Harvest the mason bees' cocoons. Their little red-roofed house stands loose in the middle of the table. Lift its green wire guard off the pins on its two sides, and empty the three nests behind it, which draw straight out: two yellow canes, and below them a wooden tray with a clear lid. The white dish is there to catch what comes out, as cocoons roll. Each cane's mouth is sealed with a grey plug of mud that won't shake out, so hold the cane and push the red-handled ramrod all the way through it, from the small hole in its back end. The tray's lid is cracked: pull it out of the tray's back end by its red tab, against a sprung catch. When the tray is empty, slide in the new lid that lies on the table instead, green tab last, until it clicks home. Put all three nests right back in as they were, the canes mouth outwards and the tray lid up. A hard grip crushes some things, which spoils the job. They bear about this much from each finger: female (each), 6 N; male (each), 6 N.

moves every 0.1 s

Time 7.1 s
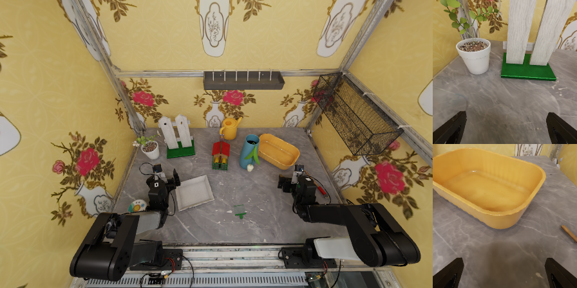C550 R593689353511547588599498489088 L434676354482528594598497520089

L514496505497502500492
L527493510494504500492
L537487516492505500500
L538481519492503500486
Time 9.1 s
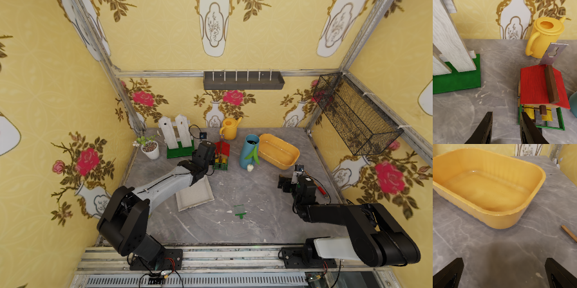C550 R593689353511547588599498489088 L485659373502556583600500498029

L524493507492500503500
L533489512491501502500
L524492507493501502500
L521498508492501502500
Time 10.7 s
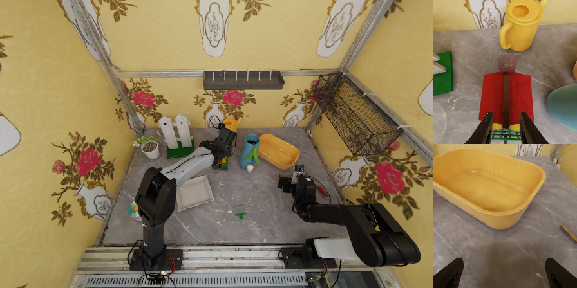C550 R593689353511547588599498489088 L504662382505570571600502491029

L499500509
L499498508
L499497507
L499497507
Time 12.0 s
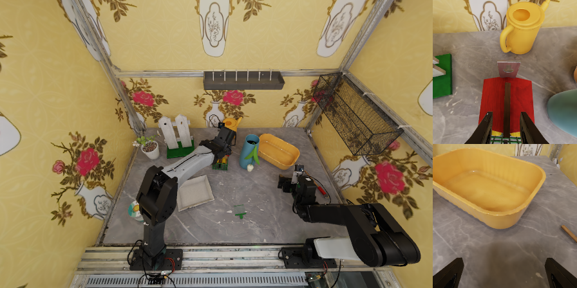C550 R593689353511547588599498489088 L504662384506569572600501491029

L503508506503503499500
L503512508503503499500
L501518506
L501521503
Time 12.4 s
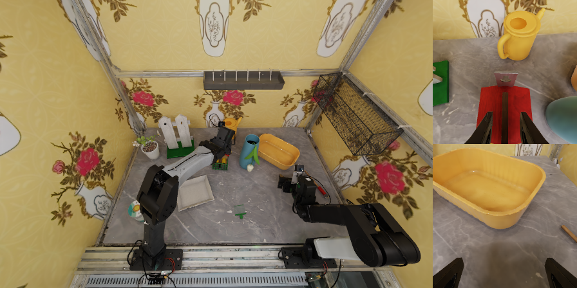C550 R593689353511547588599498489088 L505662388508565575599500490029

L500520502
L500519501
L498518501
L498519501
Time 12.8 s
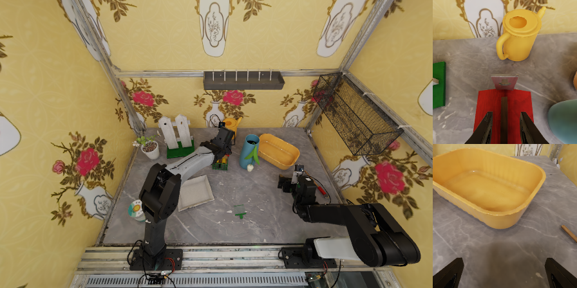C550 R593689353511547588599498489088 L505664389509565576599499489029

L498517499
L498515497497500501500
L498513495497500501500
L498512495497501501500
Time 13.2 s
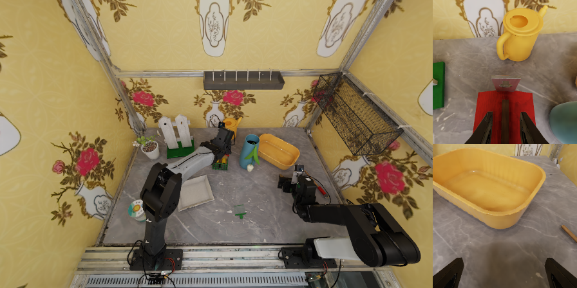C550 R593689353511547588599498489088 L505665390509565576599499489029

L498512495497501501500
L499512495497500501500
L498511495
L499507497
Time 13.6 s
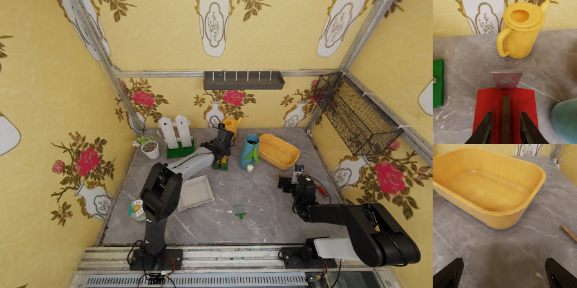C550 R593689353511547588599498489088 L505667389508566574599500489029

L500505498
L500502499
hold
hold
L500501499500500500471
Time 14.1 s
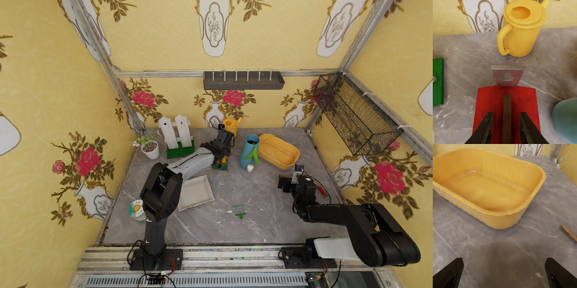C550 R593689353511547588599498489088 L505668389508567574599500489020

L500501499500500500471
L501500499500500500489
L500500499500500500494
L500500499500500500494
L500500499500500500494
L500491499
L500482499
L500474500
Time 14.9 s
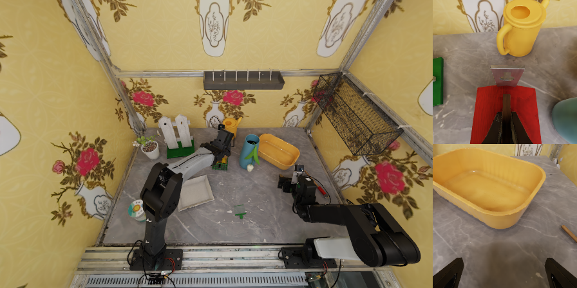C550 R593689353511547588599498489088 L505668389508567574599500489008

L500465500
L501463501501506500494
L503462504504513499494
L504464507506520498493
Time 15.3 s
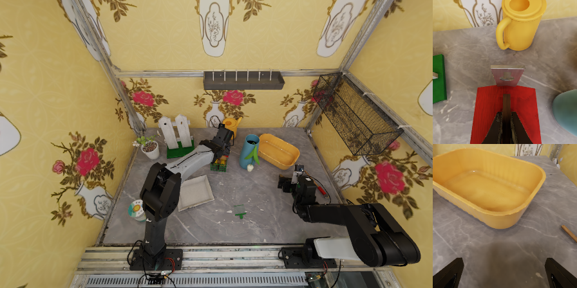C550 R593689353511547588599498489088 L504667387510572569599502484008

L505465507507525497493
L506467505507528497494
L507468503508531497493
L509470501508532497493
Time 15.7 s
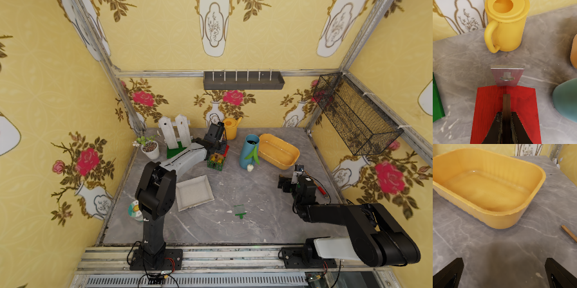C550 R593689353511547588599498489088 L503667390523572565594501466008

L510471499507533497493
L512472497507534497493
L513473496507535497494
L514474496506535497493
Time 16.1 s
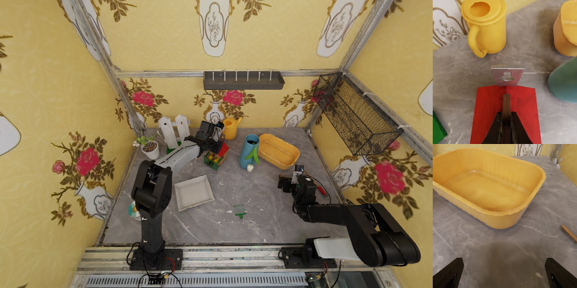C550 R593689353511547588599498489088 L502668390540572558582500443008

L515475497506535497493
L516476499506535496493
L516477499506535495493
L515479498506535495493
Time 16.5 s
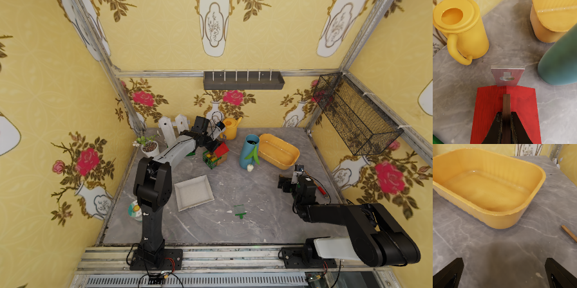C550 R593689353511547588599498489088 L502667390555572542561500421008

L515482497505535494493
L515482495505528494493
L514482494504520494493
L513482492504513494493
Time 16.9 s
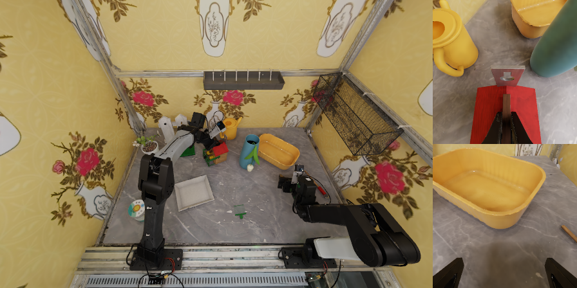C550 R593689353511547588599498489088 L502668391563571531544500410008

L511481493503509495493
L511481494502507495493
L510482494502507494494
L510482496502506494494
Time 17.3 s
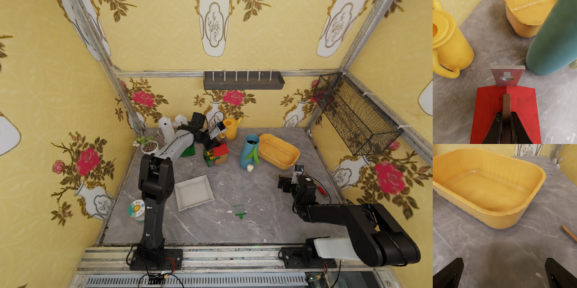C550 R593689353511547588599498489088 L502668390565571528541499409008

L509482499503504495493
L508482502504502496494
L506484504505501497494
L503486506505500497494
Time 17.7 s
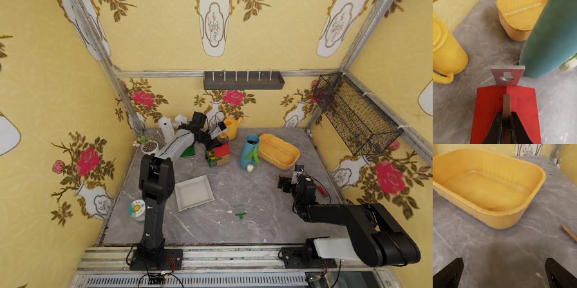C550 R593689353511547588599498489088 L504666388567570525538497407008

L501489506504500498494
L499490506504499499494
L499491506504499499494
L499494504503499499494
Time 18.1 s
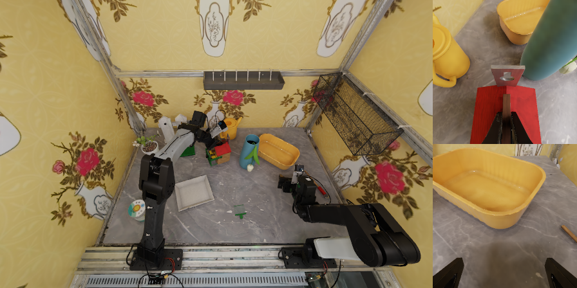C550 R593689353511547588599498489088 L505664389568568526537499407008

L499496502
L499497500
L499498499
L499499498
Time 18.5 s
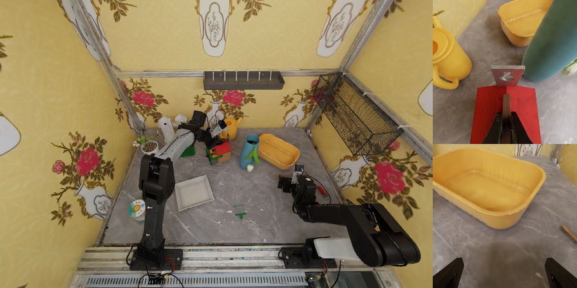C550 R593689353511547588599498489088 L505664390569567527537500407008

L499499498
L499499498
L499499498
L499500498
L499499498
L499498499
L499496500
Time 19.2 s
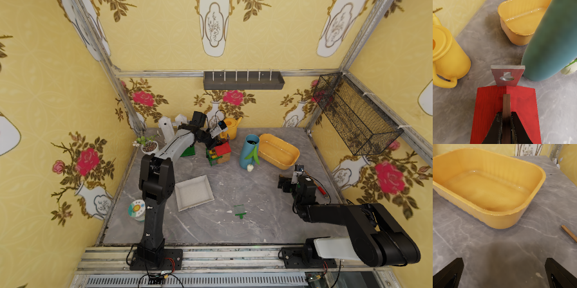C550 R593689353511547588599498489088 L505664390569568527537499407008

L499500500
L499504500
L499507500
L500510500
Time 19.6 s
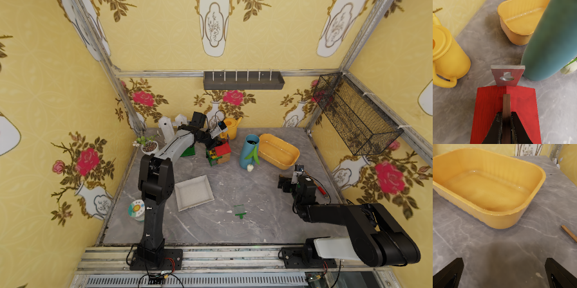C550 R593689353511547588599498489088 L505665389569567527537499407008

L500510501
L500508502
L500506502
L501506502
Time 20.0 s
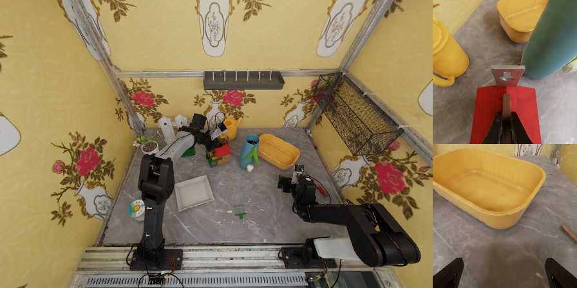C550 R593689353511547588599498489088 L505667389569567527537499407008

L500505502
L500503501
L500502501
L500503501
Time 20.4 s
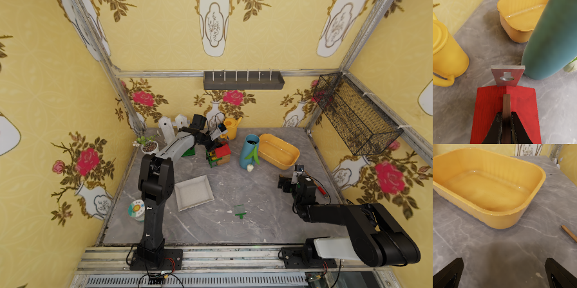C550 R593689353511547588599498489088 L505668389569567528537500407008

L500502501
L500502501
L500502501
L500502501
L500502501
L500502501
L500502501
L500502501
L500502500
L500502501
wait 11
L500502500500500501522
L500502500500500501522
L499502500500500501517
L497508495497499502500
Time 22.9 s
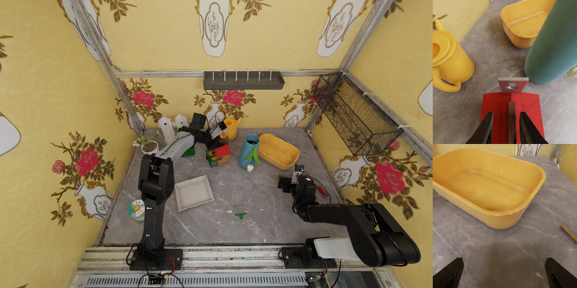C550 R593689353511547588599498489088 L506666391570565531537503407028

L496511493495499503500
L497511493495499503500
L491502491495499502500
L487493489496499502500
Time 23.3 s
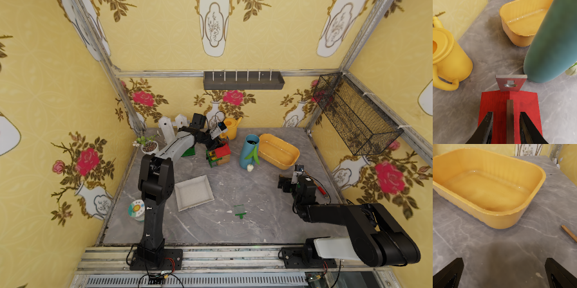C550 R593689353511547588599498489088 L505666390569566529537502407028

L477479486498499500500
L468466484500499497500
L459479485502499493512
L457500487502500490512
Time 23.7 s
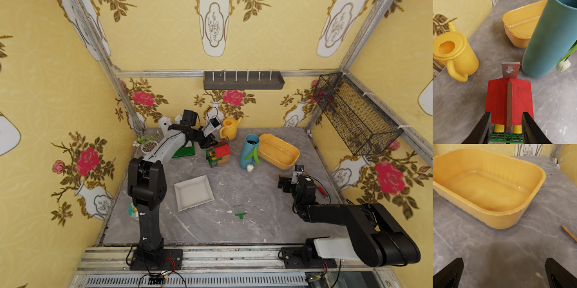C550 R593689353511547588599498489088 L496657386571563532540502408036

L464519489501501490507
L473531494502503492500
L479533495503505494500
L482530495505506496500
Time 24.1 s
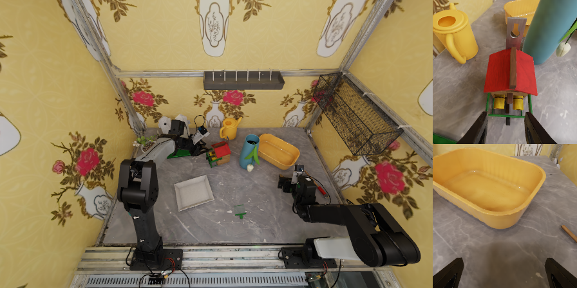C550 R593689353511547588599498489088 L485667383575559531540497408040

L481531494505505496500
L480537492504504497500
L480540490503504497500
L484541490503503496500
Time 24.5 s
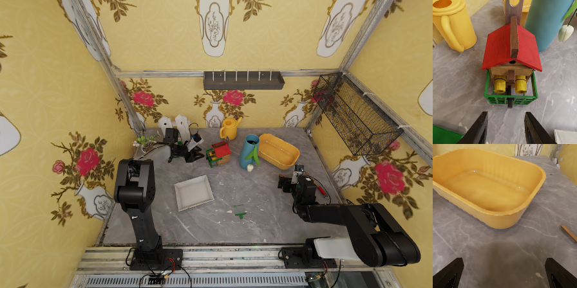C550 R593689353511547588599498489088 L479675381577556531538499408040

L487539491504502495500
L491539491503501495500
L493535493502501495500
L495528497501501496500
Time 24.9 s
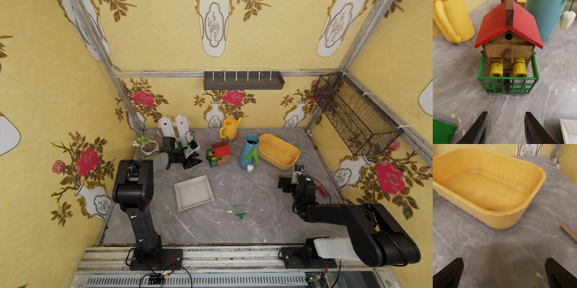C550 R593689353511547588599498489088 L475684378579552533538501407040

L501521500500501497500
L506516500
L510515499498501498500
L510517498496501498500
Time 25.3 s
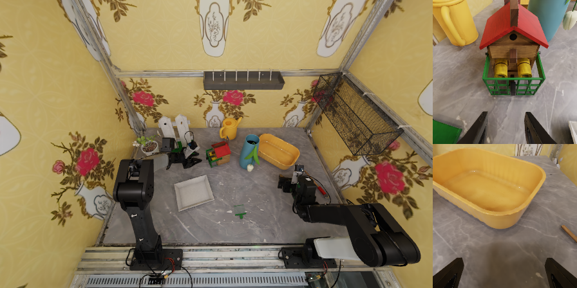C550 R593689353511547588599498489088 L475683379579549536538505408040

L512519498495501498500
L512520497494500499500
L511519499494500499500
L507517499495500499500
